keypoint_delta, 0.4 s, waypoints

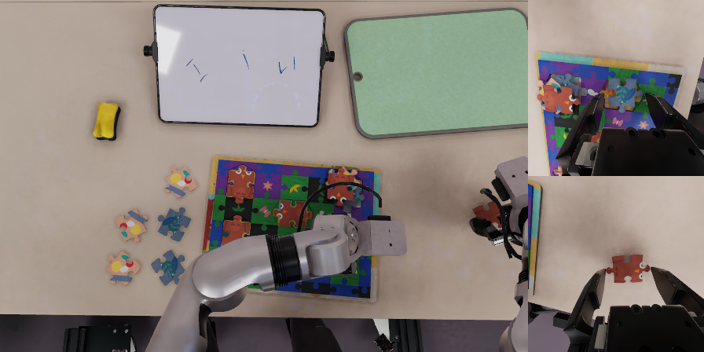R 369 813 134, -10 96 27, 95 1 31, 67. L 136 836 87, 29 96 1, 1 1 -100, 63. Camera 859, -1 97 24, 100 1 0

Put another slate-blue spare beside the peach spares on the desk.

R500500500506500502494500498 L499503501500500494500501503
